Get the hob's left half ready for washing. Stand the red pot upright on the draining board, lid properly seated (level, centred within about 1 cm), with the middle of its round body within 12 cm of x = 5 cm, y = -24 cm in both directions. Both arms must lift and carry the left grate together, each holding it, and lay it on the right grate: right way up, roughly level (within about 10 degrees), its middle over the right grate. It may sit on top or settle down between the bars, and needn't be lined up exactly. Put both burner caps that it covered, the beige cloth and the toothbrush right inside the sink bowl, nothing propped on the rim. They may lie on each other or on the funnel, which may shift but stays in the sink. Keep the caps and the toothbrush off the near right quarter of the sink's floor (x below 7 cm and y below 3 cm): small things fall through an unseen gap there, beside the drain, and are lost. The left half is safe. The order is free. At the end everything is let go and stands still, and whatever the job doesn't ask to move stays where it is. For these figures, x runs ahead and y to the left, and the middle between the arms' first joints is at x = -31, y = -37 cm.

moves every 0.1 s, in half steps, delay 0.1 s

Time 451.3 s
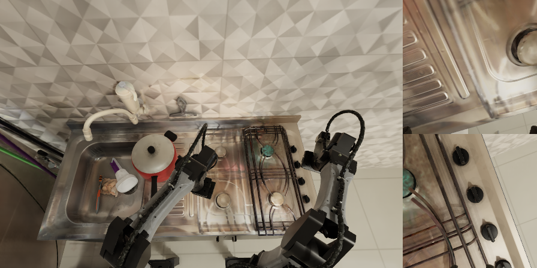C561 R606699320513593535594499466021 L494708301501600500596499472085

L627546488496494506500
L590538489498494505500
L567530493498494505500
L534522497498494505500
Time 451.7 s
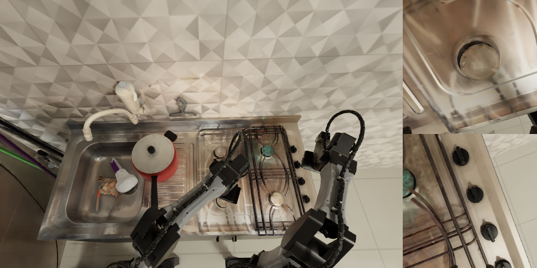C561 R606699320513593535594499466021 L514713298500600498595500469085

L518518501498494505500
L506516499499496507500
L504518498499498507500
L504518498498498505500
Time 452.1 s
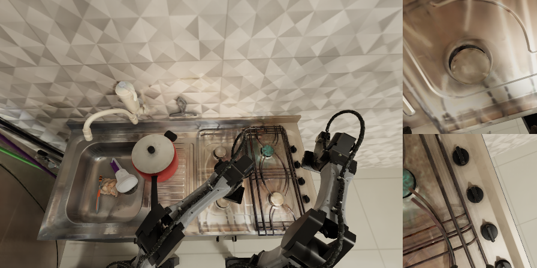C561 R606699320513593535594499466021 L517714298500600498596499472085

L504518500498498505500
L503514501
L502508499
L500502500
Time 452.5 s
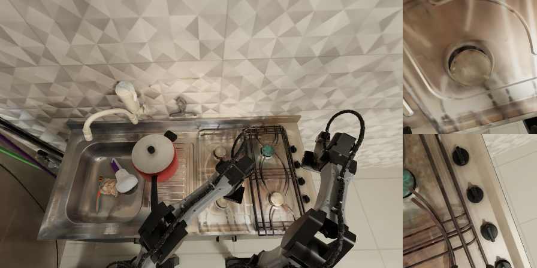C561 R606699320513593535594499466021 L517716298498600497596501473085

hold
hold
hold
hold
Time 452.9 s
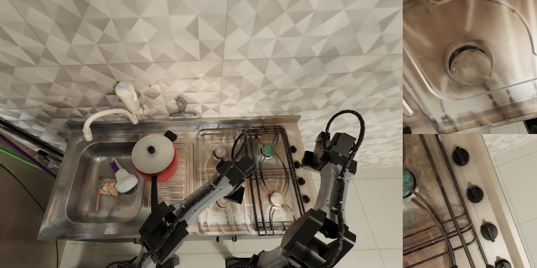C561 R606699320513593535594499466021 L517716298498600497596501473085

L501520502
L503542501
L503582503501502502500
L503620503
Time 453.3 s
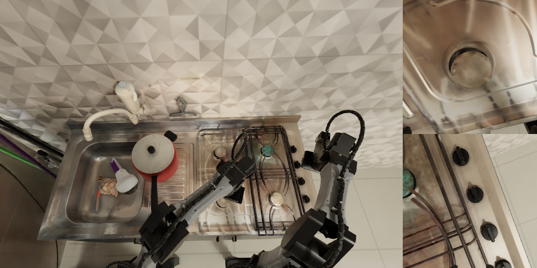C561 R606699320513593535594499466021 L517718298498600497596502473085

L506628504
L510620507
L512586512506502495500
L515562513507502492500
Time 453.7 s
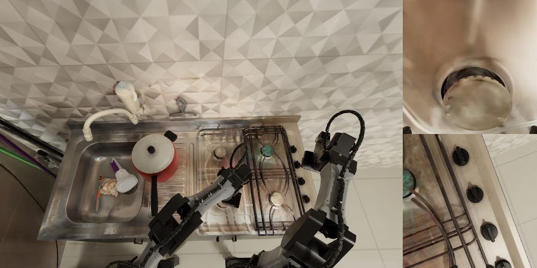C561 R606699320513593535594499466021 L516737297494600495596505472085

L511534510507500492500
L507520506505500496500
L501514502
L499512498
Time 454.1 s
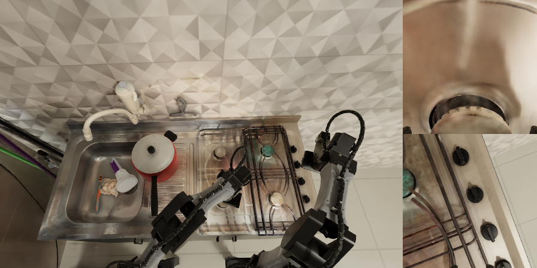C561 R606699320513593535594499466021 L518741299496600498596503472085

L497512497
L497512497
L496510495
L497508497
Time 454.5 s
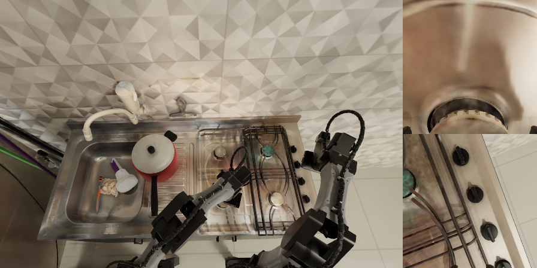C561 R606699320513593535594499466021 L518742299497600498596503472085

L497504497500500500460
L497502499500500500460
L499500498500500500460
L500500500500500500460
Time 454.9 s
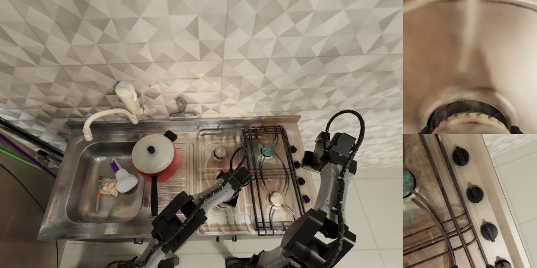C561 R606699320513593535594499466021 L518743299497600498596503473057

L500498500500500500460
L500498500500500500460
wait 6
L497472499
L496446500
L464402499
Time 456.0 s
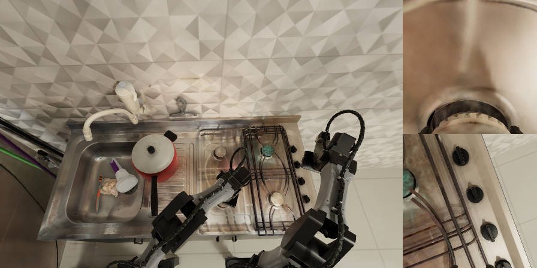C561 R606699320513593535594499466021 L518743299496600498596503473057

L436360499499496498490
L389342494500494500490
L351354496500490500490
L328380491496490502490
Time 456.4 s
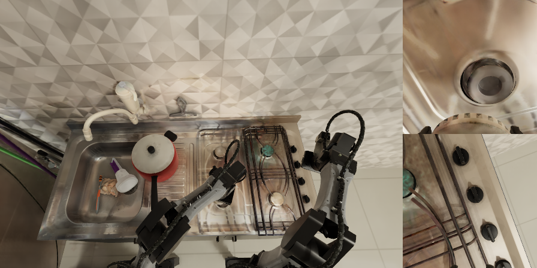C561 R606699320513593535594499466021 L509725299498600500597502476057

L326398486495492504490
L328410485495496503490
L328418485496498502490
L322432483496500502490
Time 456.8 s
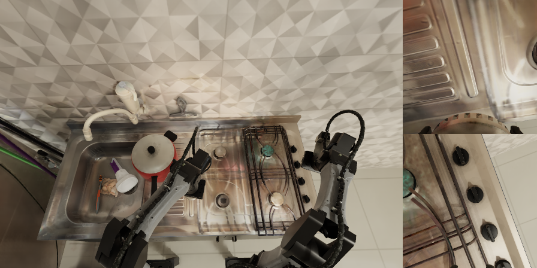C561 R606699320513593535594499466021 L480710299498600499599502486057

L321446479496502502490
L320464478496504500490
L321474479497504499490
L324492482499506498490
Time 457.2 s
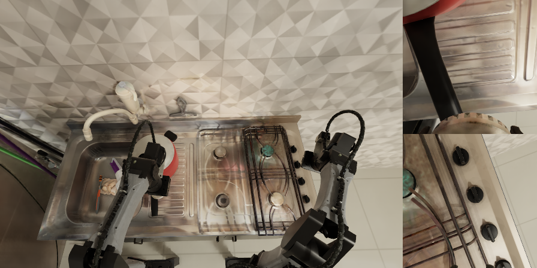C561 R606699320513593535594499466021 L449703298497600497600503495057

L328504485502508499490
L334526489502510499490
L338546498504510500490
L347578507504508498490
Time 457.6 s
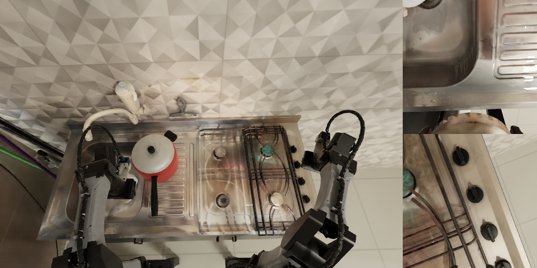C561 R606699320513593535594499466021 L419705294498600494600502503057

L353596511506508499490
L364612515509506500490
L370622519511504504490
L379632521513504505490
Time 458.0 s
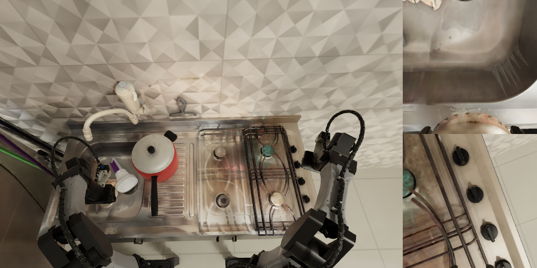C561 R606699320513593535594499466021 L395723292500600491600500506057

L387640522514504507490
L406652517514504507490
L423660516512504508490
L443650515512506508490
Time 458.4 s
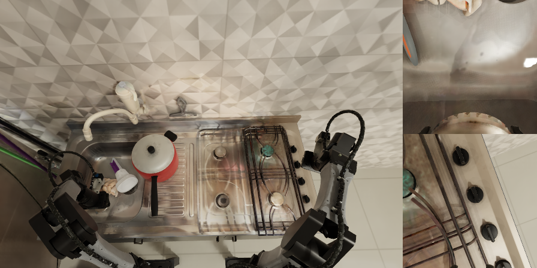C561 R606699320513593535594499466021 L381748291502600491600499508057

L455636517513506509490
L463598519515504508490
L468568521513504509490
L474532521512502508490
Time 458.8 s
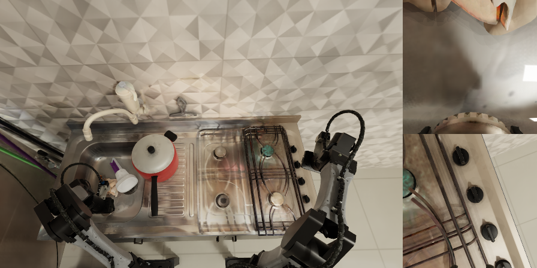C561 R606699320513593535594499466021 L377770291501600492600499507057

L477510517511502506490
L481498516509502505514
L485498511508502503513
L488498508505502502511
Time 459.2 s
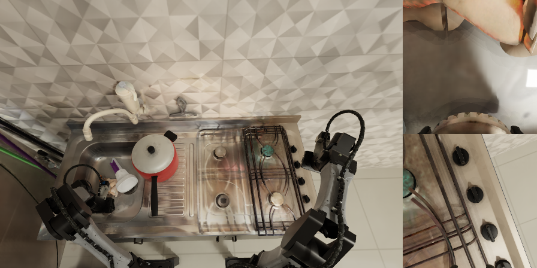C561 R606699320513593535594499466021 L376773292498600494600502506063

L489498505
L493498503
L495498503
L498498505
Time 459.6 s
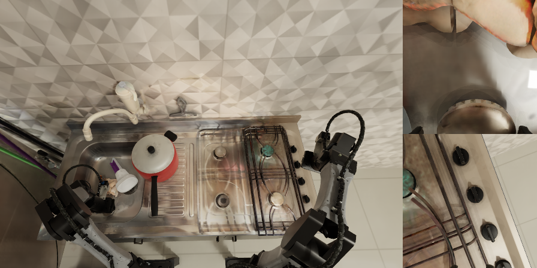C561 R606699320513593535594499466021 L375773293497600495600503506068

L499498507
L501498506
L500498504
L500498504
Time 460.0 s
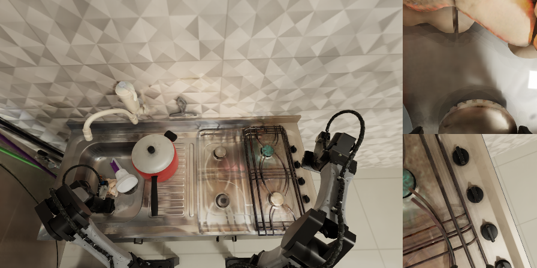C561 R606699320513593535594499466021 L375773293498600496600503506068

L499498503
L499498503
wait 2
L502474504
L504450505
L512400508
